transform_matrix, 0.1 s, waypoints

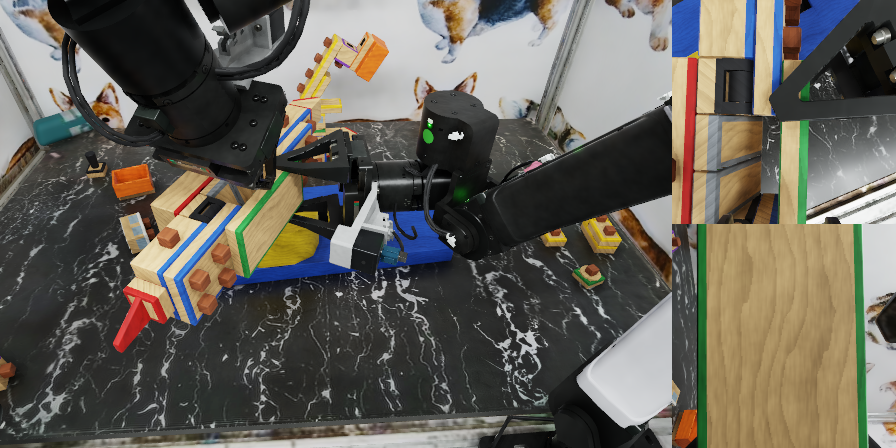R 217 -1 221, -3 100 1, -2 -1 100, 64. L 162 27 286, 46 -18 -87, -41 -91 -2, 40. Camera -158 -35 505, 74 -4 -67, -6 -100 0
right matrix: -0.999 -0.016 -0.035 0.217 -0.035 -0.008 0.999 -0.001 -0.016 1.000 0.007 0.221; gripper: 0.064
left matrix: 0.791 -0.408 0.457 0.162 -0.364 -0.913 -0.185 0.027 0.492 -0.020 -0.870 0.286; gripper: 0.040

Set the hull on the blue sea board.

right matrix: -1.000 -0.009 -0.030 0.217 -0.030 -0.013 0.999 -0.001 -0.010 1.000 0.012 0.220; gripper: 0.024
left matrix: 0.790 -0.420 0.447 0.177 -0.374 -0.908 -0.190 0.014 0.485 -0.017 -0.874 0.262
